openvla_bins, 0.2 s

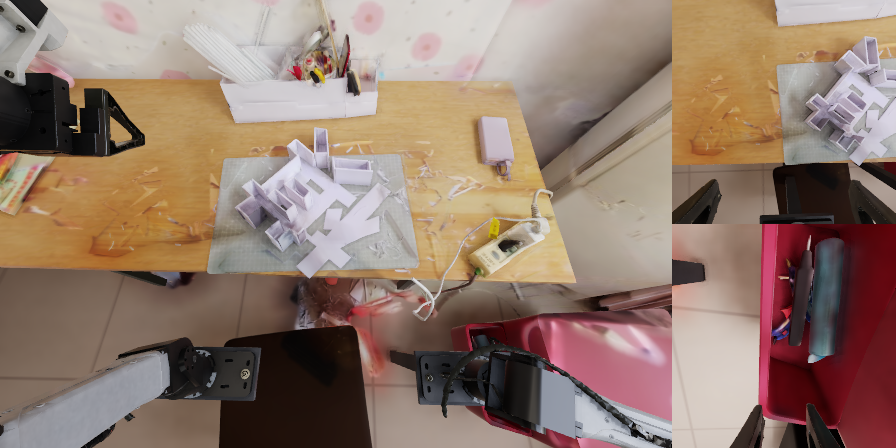R 465 473 775, 11 38 92, 98 -18 -4, 32. L -282 -102 315, 5 -7 100, 100 3 -5, 92. Camera 1291, -1 -40 -92

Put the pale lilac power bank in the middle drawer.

128 113 92 128 125 135 87 128 128 128 128 128 128 254
